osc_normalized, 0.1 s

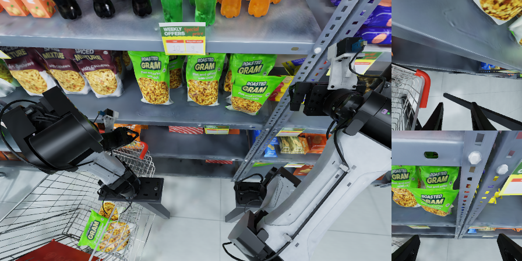R 190 -269 318, 85 0 -52, 2 -100 3, 95. L 202 270 17, 56 -47 -68, 6 -80 60, 37. Camera -139 3 651, 51 2 -86, 5 -100 0

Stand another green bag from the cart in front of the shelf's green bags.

[0.000, 0.000, 0.000, 0.000, 0.000, 0.000, -1.00, -0.020, 0.040, -0.026, 0.016, 0.041, 0.037, 0.28]
